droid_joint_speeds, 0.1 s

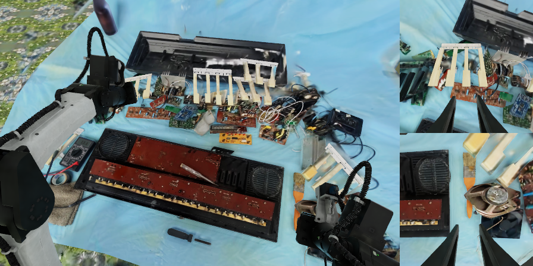R joints -17 85 54 -39 -6 -15, 313 -305 84, 37 0 -93, -1 -100 -1, 36. L joints 7 124 101 -26 -5 -17, 569 312 115, 64 17 -75, 38 -92 12, 35. Camera 183 -49 682, 47 13 -87, 26 -97 0

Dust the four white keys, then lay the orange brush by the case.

[-0.01, 0.07, -0.25, 0.34, 0.00, 0.00, 0.63, 0.01, 0.13, -0.10, 0.29, 0.03, 0.04, 0.64]
